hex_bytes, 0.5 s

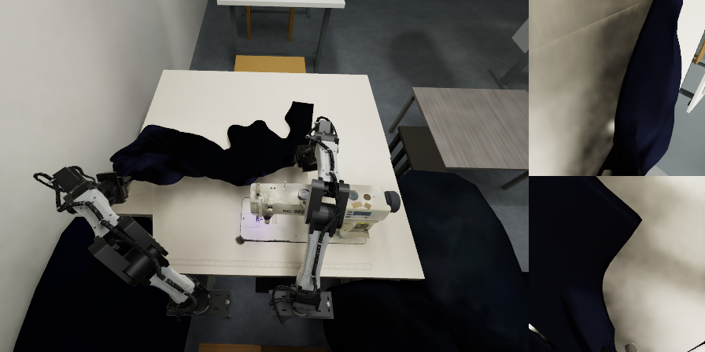R 142 849 580, -36 88 29, 21 38 -90, 9. L -455 760 446, 13 65 75, -14 -74 66, 10. Camera 953, 1 85 52, 100 -2 0

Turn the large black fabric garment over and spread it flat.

8037A26999457DB880FFF6E7A2169B62385E7C6FFF
